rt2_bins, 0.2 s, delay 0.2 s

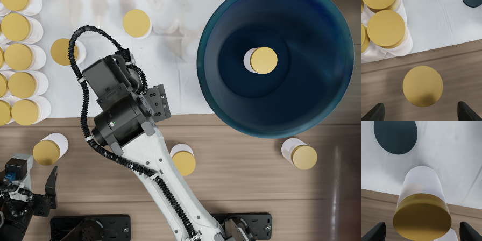R 328 43 97, -5 -2 -100, 24 -97 0, 75. L 199 261 128, 56 -9 -83, -18 -98 -2, 74. Camera 431 -17 855, -18 -3 -98, 0 -100 3

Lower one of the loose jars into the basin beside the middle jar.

0 128 128 129 128 128 128 54 128 128 128 128 128 128 54
